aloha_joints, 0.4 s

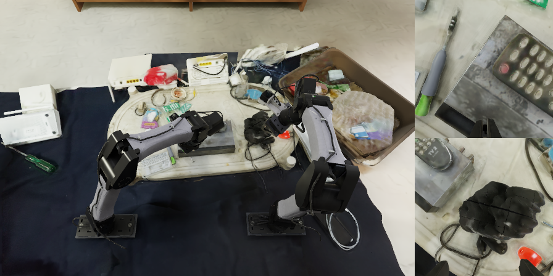R joints -9 87 76 -61 -21 -51, 337 -296 172, 33 33 -89, 71 -71 0, 67. L joints -54 123 102 -68 -23 -95, 306 16 81, 33 23 -92, 66 -75 5, 6. Camera -115 -49 916, 46 -1 -89, -1 -100 1
[-0.935, 2.138, 1.787, -1.195, -0.401, -1.660, 0.06, -0.155, 1.526, 1.325, -1.061, -0.373, -0.884, 0.73]

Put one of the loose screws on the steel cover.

[-0.904, 2.189, 1.808, -1.183, -0.402, -1.613, 0.00, -0.155, 1.526, 1.325, -1.061, -0.373, -0.884, 0.74]
